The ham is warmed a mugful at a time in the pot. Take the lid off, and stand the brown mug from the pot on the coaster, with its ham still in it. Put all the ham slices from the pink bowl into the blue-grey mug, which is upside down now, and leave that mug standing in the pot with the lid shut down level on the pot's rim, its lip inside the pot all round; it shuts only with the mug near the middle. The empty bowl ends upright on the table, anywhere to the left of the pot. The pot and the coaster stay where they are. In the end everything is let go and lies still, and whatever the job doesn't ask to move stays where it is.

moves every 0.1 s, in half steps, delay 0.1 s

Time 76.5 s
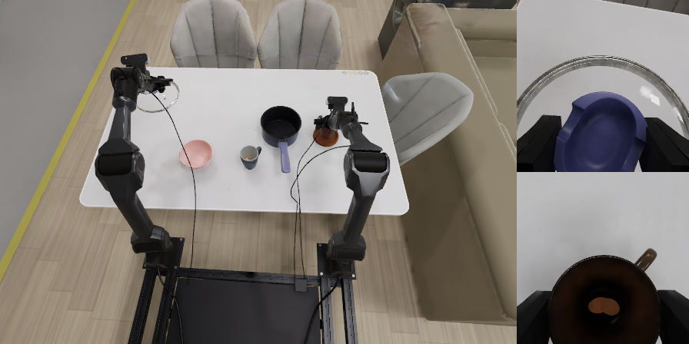C562 R569720423503581558600501493068 L404676431493577564599499512052

hold
hold
hold
R500500500500502500514
R500498500500502500513
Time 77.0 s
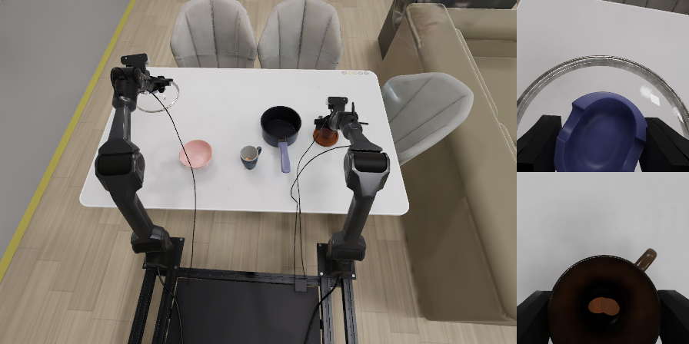C562 R569720423503581558600501493069 L404676431493577564599499512052

R500500500500502500511
hold
hold
hold
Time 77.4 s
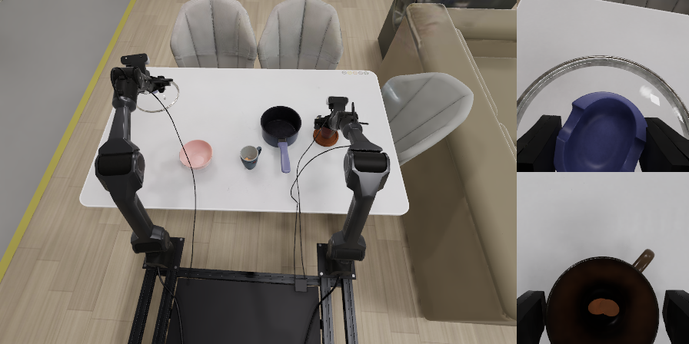C562 R569720424504581559600501492080 L404676431493577564599499512052

hold
R495468486
R495436472
R470426463496498500500
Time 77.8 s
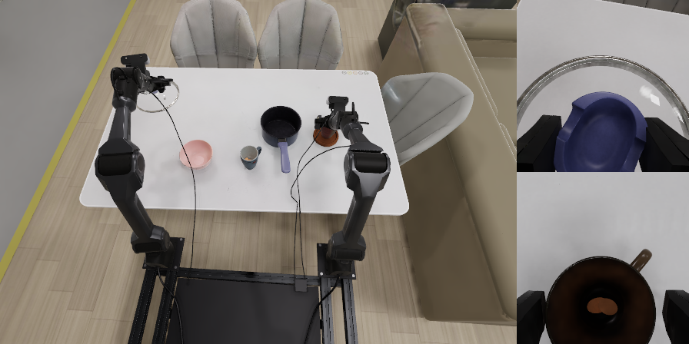C562 R569716422504581559600501492080 L404676431493577564599499512052

R448434464492498500500
R424464470488498501500
R413488474488498503500
R415502478488498503500
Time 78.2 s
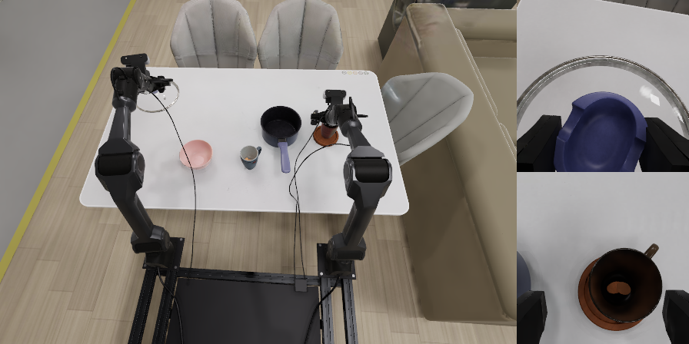C562 R560707418503582557600501493080 L404676431493577564599499512052

R419506478488498501500
R419504476490498500500
R419506474490500498500
R418506470490500498500
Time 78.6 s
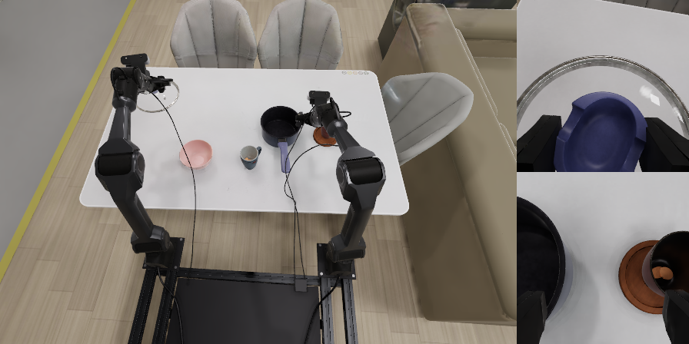C562 R545707415501585553600502494080 L404676431493577564599499512052

R420506466492502496500
R422506466492502496500
R424506464494502494500
R426504462494502494500
